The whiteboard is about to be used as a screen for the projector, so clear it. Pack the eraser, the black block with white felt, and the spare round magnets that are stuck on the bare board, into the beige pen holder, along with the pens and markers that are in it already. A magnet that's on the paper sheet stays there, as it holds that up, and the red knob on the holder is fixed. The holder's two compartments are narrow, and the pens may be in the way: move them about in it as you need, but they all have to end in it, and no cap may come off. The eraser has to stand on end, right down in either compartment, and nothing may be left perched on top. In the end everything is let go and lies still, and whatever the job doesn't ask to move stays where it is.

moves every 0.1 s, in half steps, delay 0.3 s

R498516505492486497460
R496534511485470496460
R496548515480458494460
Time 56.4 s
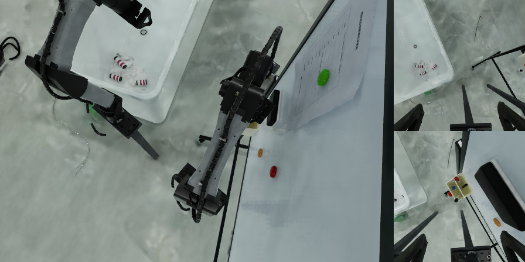C574 R545671324530590532575498434093 L458669399530588536576500434093

R496552521479452492478
R497550528481448491487
R498548529480446489500
R498548529480444489500
R500548529480444489500
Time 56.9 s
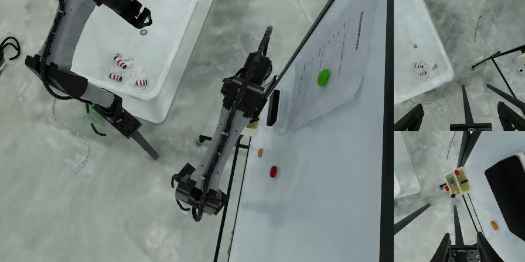C574 R544680325526593525587489451033 L458669399530588536576500434093

R503550525480444489500
R504550524478444490500
R504550524478442490500
R506550524479442492500
R508552523479442492500
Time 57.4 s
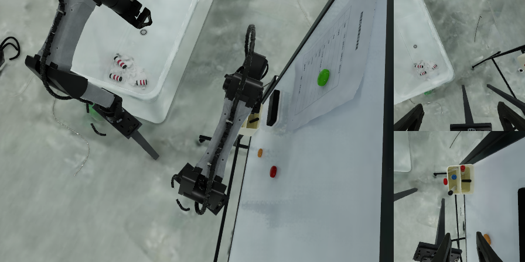C574 R544690328522596519597481483033 L458669399530588536576500434093

R512552521478444490500
R513554520478444490500
R516554517475444489500
R518552516475444489500
R520552515475444489500
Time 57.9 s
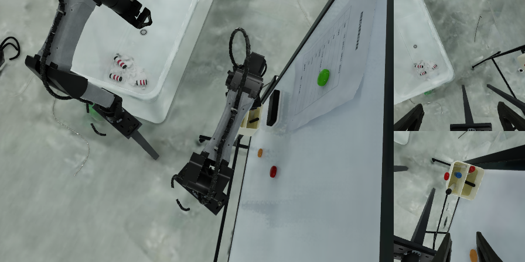C574 R545701331520597512596478518033 L458669399530588536576500434093

R523554512475444489500
R525556511475442489500
R528556509474444490500
R530556508474444490500
R535556509474444490500
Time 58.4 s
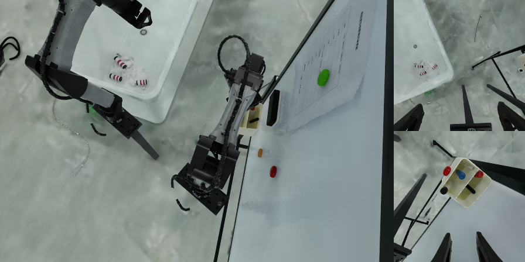C574 R548712333521598504584479551033 L458669399530588536576500434093

R537556505474444490500
R541556504474444490500
R543556503472444491500
R542554501472448491500
R539548500474452492500
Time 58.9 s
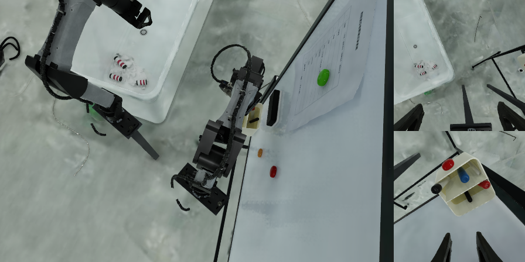C574 R554722335525597498562485577033 L458669399530588536576500434093

R535540495477460493500
R524526494484472494500
R519524494485476496500
R516522493486478498500
R517526490484480498500
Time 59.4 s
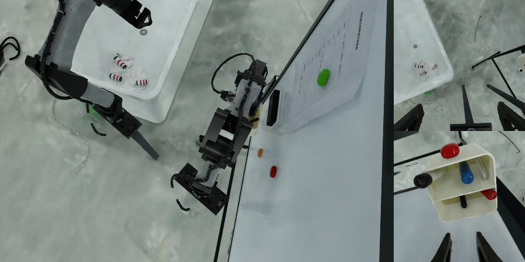C574 R560731337531595495538493592033 L458669399530588536576500434093

R517526488484482498500
R514524487486484498500
R512524488486484498500
R512522488486486498500
R510518489487488499500
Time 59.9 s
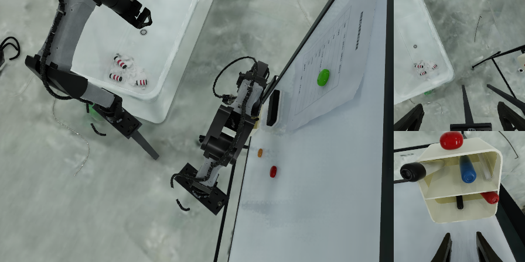C574 R563733337533594494529496596033 L458669399530588536576500434093

R507516486489492500500
R502510486489496500500
R501510487491498500500
R501510487491498500500
R501510487492498501500
